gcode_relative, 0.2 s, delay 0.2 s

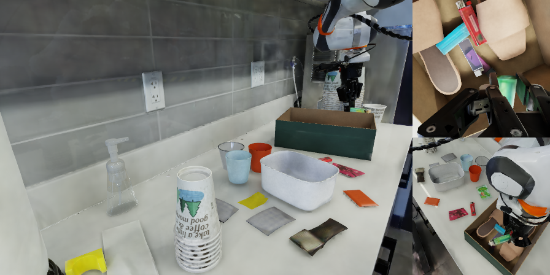R 501 -485 147, -9 -4 -100, -8 -100 4, 23. Camera 84 534 373, 75 -58 -32, -62 -79 -4

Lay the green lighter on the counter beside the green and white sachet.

G91 G1 X1.0 Y32.3 Z-0.7 A0.6 B0.1 C8.3 S0.2
